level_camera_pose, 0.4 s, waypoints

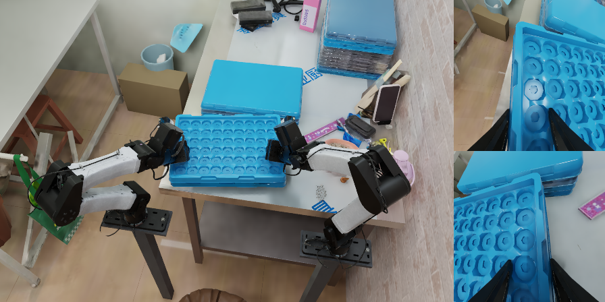R 156 1011 772, -21 73 65, 96 27 0, 58. L -168 1012 773, 22 72 66, 96 -28 -2, 57. Camera 1088, -1 79 61, 100 1 0
R539753443479573565596527500058 L458753443522572566596472498057

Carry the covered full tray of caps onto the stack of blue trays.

R540732445481572567596528498048 L459732446523571566596471497047
